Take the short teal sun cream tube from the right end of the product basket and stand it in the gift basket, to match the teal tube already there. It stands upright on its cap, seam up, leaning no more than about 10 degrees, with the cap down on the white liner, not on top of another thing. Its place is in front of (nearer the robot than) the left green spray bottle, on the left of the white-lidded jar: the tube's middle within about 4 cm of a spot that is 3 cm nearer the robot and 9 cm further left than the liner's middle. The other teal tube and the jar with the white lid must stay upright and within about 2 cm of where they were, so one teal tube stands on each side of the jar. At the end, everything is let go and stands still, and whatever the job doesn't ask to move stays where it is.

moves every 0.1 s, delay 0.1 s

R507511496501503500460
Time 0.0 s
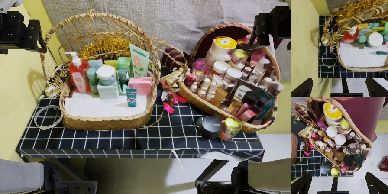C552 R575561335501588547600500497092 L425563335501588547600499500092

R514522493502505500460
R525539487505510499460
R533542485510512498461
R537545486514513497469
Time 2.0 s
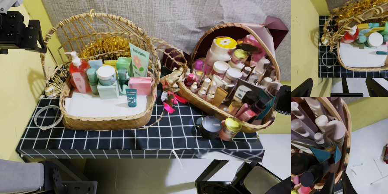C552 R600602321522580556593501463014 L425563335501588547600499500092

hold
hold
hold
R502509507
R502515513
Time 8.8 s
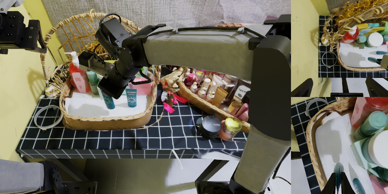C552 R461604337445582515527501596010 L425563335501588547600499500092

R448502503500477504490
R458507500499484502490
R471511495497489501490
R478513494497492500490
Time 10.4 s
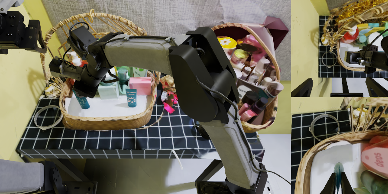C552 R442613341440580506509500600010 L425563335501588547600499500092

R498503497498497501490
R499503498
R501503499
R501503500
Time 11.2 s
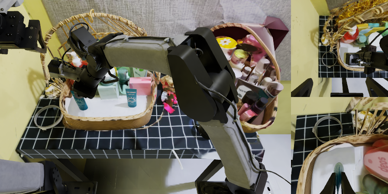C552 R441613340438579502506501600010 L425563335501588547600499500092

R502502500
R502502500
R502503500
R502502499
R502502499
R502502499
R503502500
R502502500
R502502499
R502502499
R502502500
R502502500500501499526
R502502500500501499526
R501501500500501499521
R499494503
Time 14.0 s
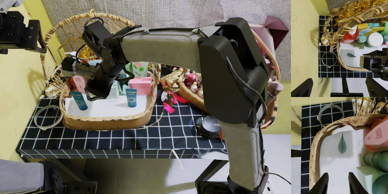C552 R455608336442582502509503600035 L425563335501588547600499500092

R510477494502497504500
R508480495502497503500
R505482495501497503500
R503484496501497503500
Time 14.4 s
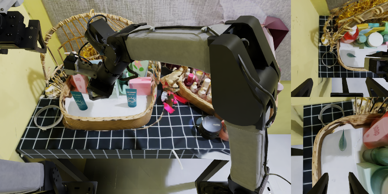C552 R457606336442581503509503600035 L425563335501588547600499500092

R503484496501497503500
R503484497501497503500
R502484497502497503500
R501485497501497504500
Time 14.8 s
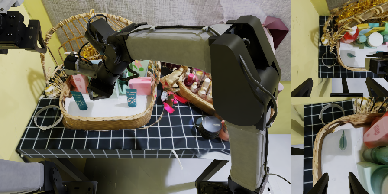C552 R457606336442582503508503600035 L425563335501588547600499500092

R500488497501498503500
R500495498
hold
R500504499
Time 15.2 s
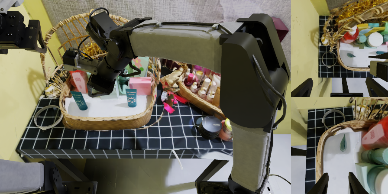C552 R457602335439579503506501600035 L425563335501588547600499500092

R500504500
R500504500
R500503500
R500503500
R500503500
R500503500
R500502500
hold
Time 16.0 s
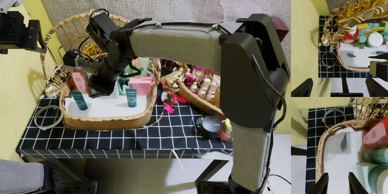C552 R457602335440580502506502600035 L425563335501588547600499500092

hold
hold
hold
hold
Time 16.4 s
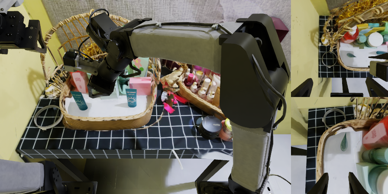C552 R457602335440580502506502600035 L425563335501588547600499500092

hold
hold
hold
hold
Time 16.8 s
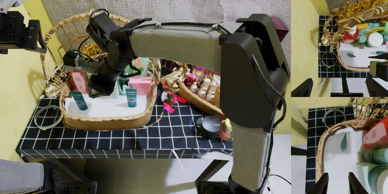C552 R457602335440580502506502600035 L425563335501588547600499500092

hold
hold
hold
hold
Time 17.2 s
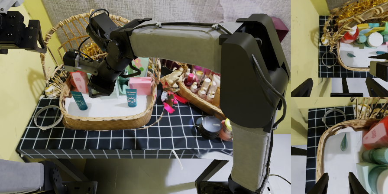C552 R457602335440580502506502600035 L425563335501588547600499500092

done
